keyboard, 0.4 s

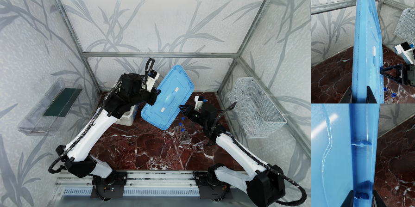R 160 608 477, -59 27 76, 56 82 14, 25. L 10 443 452, 63 39 67, 74 -5 -67, 17. Camera 884, 0 77 64, 100 0 0

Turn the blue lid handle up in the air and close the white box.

R> d30 r3 s30 q1 l4 L> a8 r5 w12 i5 q3 j5 x17
